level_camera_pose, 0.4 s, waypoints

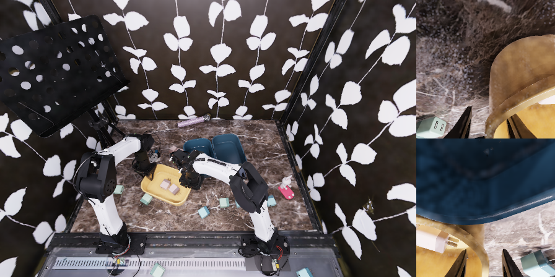R -82 815 359, -13 99 -4, 94 11 -32, 40. L -310 829 422, -1 97 -22, 92 -8 -38, 41. Camera 875, 0 77 64, 100 0 0
R479704340487599496594511468040 L423707355499597478592492462041

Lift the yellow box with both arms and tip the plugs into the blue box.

R480707340490599494595508469040 L423706356500598480592492462040
